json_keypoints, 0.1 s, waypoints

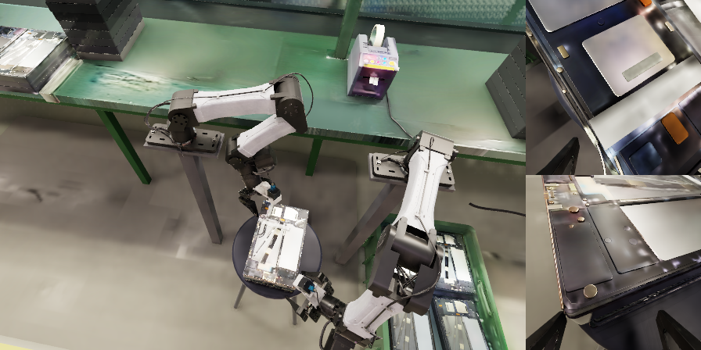R -278 -68 -262, 44 76 -48, 89 -45 11, 85. L -41 72 -256, -44 -44 -78, -78 61 10, 71. Camera -482 10 603, 55 9 -83, 17 -99 1
{"right": {"points": [-330.9, -158.7, -204.5, -324.5, -44.4, -268.1, -231.5, -91.4, -256.8]}, "left": {"points": [12.2, 125.1, -162.3, -77.0, 100.4, -251.3, -5.4, 44.6, -260.8]}}

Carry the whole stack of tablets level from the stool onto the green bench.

{"right": {"points": [-330.5, -154.7, -218.5, -321.5, -41.4, -280.9, -234.4, -86.2, -272.3]}, "left": {"points": [4.6, 123.2, -176.5, -77.6, 85.5, -265.5, -9.3, 39.1, -270.5]}}
